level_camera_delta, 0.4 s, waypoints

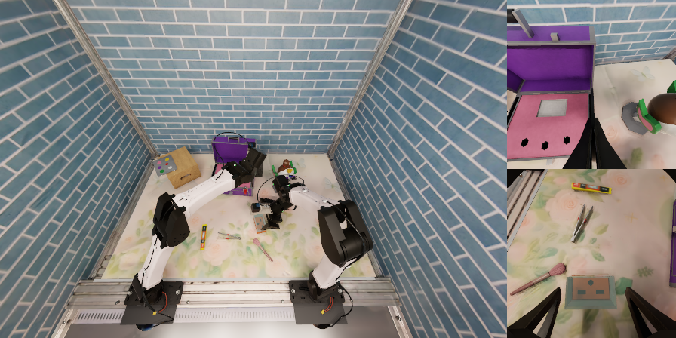R 41 736 318, -62 77 -14, -22 0 98, 90. L 3 612 532, 11 61 79, 99 -4 -10, 4. Camera 801, 1 77 64, 100 -1 0

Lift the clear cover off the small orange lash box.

R500496498500499500501 L499511502499498503497
